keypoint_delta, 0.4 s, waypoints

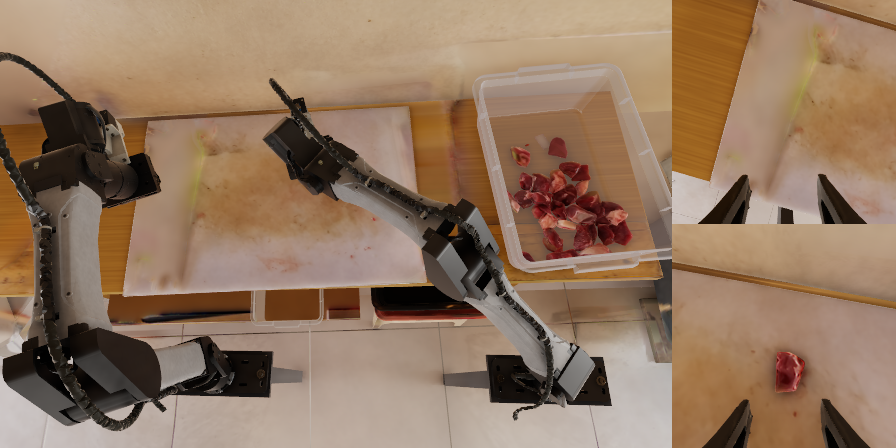R -111 794 460, -15 73 67, 97 -1 23, 50. L -390 663 326, -12 91 39, 95 -1 31, 49. Camera 872, -6 94 34, 100 7 0

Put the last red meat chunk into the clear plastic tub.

R502499501498498502507498502 L501500501502501502493500498
